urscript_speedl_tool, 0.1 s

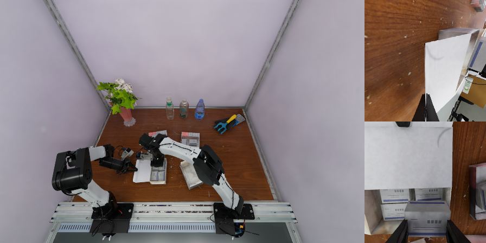R -145 800 356, -16 99 6, 0 -6 100, 48. L -278 841 326, 77 64 -1, 64 -77 1, 1. Camera 889, 0 77 64, 100 0 0

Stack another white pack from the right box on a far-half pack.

speedl(in_tool([0.004, 0.004, 0.002, -0.02, 0.02, -0.01]), a=5) # right
rq_move(177) # right
speedl(in_tool([0.000, 0.000, 0.000, 0.00, 0.00, 0.00]), a=5) # left
rq_move(255) # left
